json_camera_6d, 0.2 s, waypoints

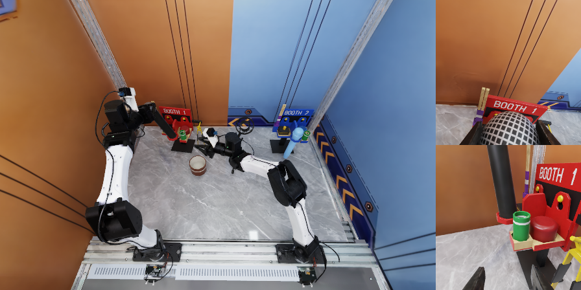R -93 -11 887, -93 -24 27, 36 -73 58, 46. L -295 -162 760, 20 -63 75, 95 -8 -31, 52. Camera 892, -1 -63 -78
{"right": {"position": [-0.093, -0.011, 0.887], "rotation": [-0.059, -0.641, -0.765, 0.357, -0.729, 0.584], "gripper": 0.046}, "left": {"position": [-0.295, -0.162, 0.760], "rotation": [-0.256, -0.773, -0.580, 0.946, -0.078, -0.313], "gripper": 0.052}}

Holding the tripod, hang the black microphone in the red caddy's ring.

{"right": {"position": [-0.093, -0.011, 0.887], "rotation": [-0.058, -0.644, -0.763, 0.360, -0.726, 0.586], "gripper": 0.046}, "left": {"position": [-0.285, -0.164, 0.764], "rotation": [-0.181, -0.798, -0.574, 0.971, -0.054, -0.232], "gripper": 0.011}}
